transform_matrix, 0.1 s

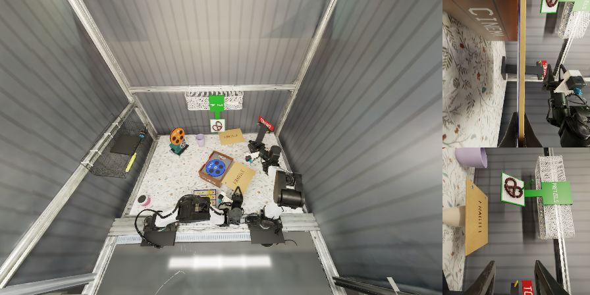R 428 -256 234, 78 63 -2, 3 0 100, 44. L 179 -163 91, 98 -19 0, 0 0 100, 4. Camera -135 -67 901, 63 1 -78, -2 -100 -2
right matrix: -0.630 0.032 0.776 0.428 0.776 -0.004 0.631 -0.256 0.023 0.999 -0.022 0.234; gripper: 0.044
left matrix: 0.192 0.004 0.981 0.179 0.981 -0.004 -0.192 -0.163 0.003 1.000 -0.005 0.091; gripper: 0.004

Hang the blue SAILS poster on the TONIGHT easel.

right matrix: -0.630 0.032 0.776 0.428 0.776 -0.003 0.631 -0.256 0.023 0.999 -0.023 0.234
left matrix: 0.188 0.005 0.982 0.179 0.982 -0.007 -0.188 -0.163 0.005 1.000 -0.006 0.090; gripper: 0.000
